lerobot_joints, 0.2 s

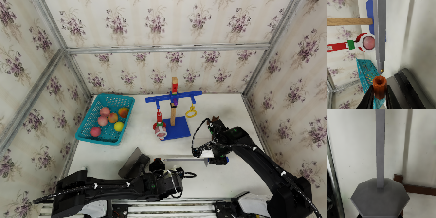R joints 21 77 61 -71 -9 -68, 199 -197 131, 1 17 -99, 100 -1 1, 20. L joints -79 82 49 -37 -58 22, 191 60 137, 86 0 -50, -50 0 -86, 18. Camera -113 27 923, 63 0 -78, -2 -100 -1
{"right_j1.pos": 20.5, "right_j2.pos": 76.6, "right_j3.pos": 61.3, "right_j4.pos": -71.3, "right_j5.pos": -9.4, "right_j6.pos": -67.6, "right_grip.pos": 21, "left_j1.pos": -78.7, "left_j2.pos": 82.2, "left_j3.pos": 48.6, "left_j4.pos": -36.5, "left_j5.pos": -57.8, "left_j6.pos": 22.1, "left_grip.pos": 19}

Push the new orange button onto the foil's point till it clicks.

{"right_j1.pos": 20.5, "right_j2.pos": 76.6, "right_j3.pos": 61.3, "right_j4.pos": -71.3, "right_j5.pos": -9.4, "right_j6.pos": -67.6, "right_grip.pos": 9, "left_j1.pos": -78.7, "left_j2.pos": 82.3, "left_j3.pos": 48.6, "left_j4.pos": -36.5, "left_j5.pos": -57.8, "left_j6.pos": 21.9, "left_grip.pos": 5}
